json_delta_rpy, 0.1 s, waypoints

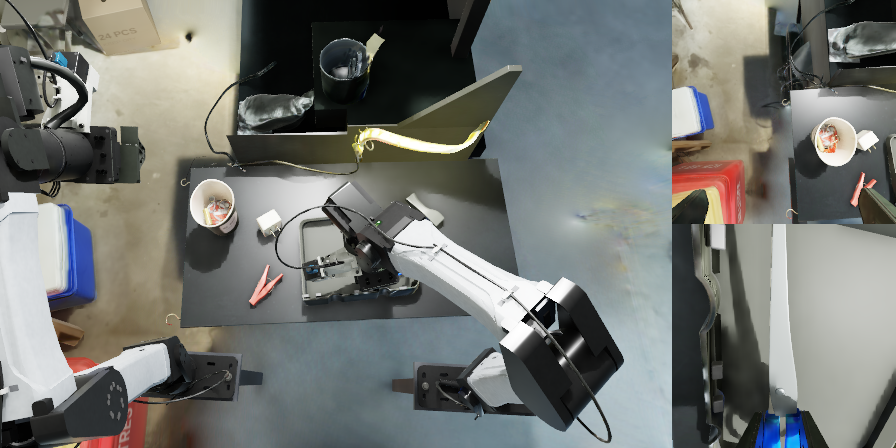R 200 -60 55, 6 6 -100, 96 28 7, 23. L 276 309 310, 48 1 -88, 2 -100 0, 92. Camera 0 -5 876, 32 0 -95, 5 -100 1

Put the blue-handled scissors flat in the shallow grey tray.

{"right": {"position": {"x": -0.5, "y": -0.8, "z": -24.7}, "rotation": {"roll": -1.7, "pitch": 1.8, "yaw": -0.9}, "grip": 0.20}, "left": {"position": {"x": 0.0, "y": 0.0, "z": 0.2}}}
